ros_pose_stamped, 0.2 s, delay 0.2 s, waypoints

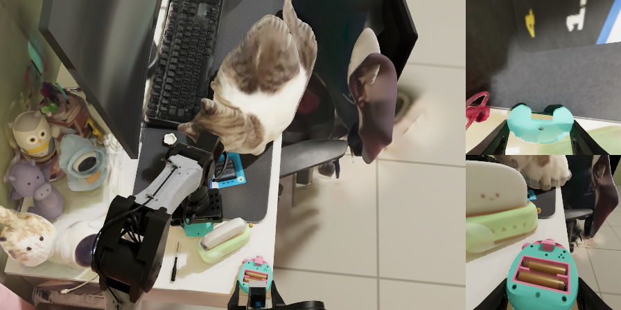R 159 -51 13, 95 -10 -28, -11 -99 -1, 69. L 312 56 14, -14 0 -99, -3 -100 0, 64. Camera -115 27 1219, 43 -5 -90, -11 -99 0
right_pose: {position: {x: 0.1589, y: -0.0511, z: 0.0130}, orientation: {x: 0.799, y: -0.047, z: 0.599, w: 0.030}}
right_gripper: {position: 0.0688}
left_pose: {position: {x: 0.3116, y: 0.0557, z: 0.0140}, orientation: {x: 0.997, y: -0.015, z: -0.073, w: 0.001}}
left_gripper: {position: 0.0640}

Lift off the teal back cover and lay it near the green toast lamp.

right_pose: {position: {x: 0.1571, y: -0.0510, z: 0.0103}, orientation: {x: 0.810, y: -0.047, z: 0.584, w: 0.037}}
right_gripper: {position: 0.0629}
left_pose: {position: {x: 0.3101, y: 0.0552, z: 0.0111}, orientation: {x: 0.997, y: -0.018, z: -0.078, w: -0.001}}
left_gripper: {position: 0.0709}
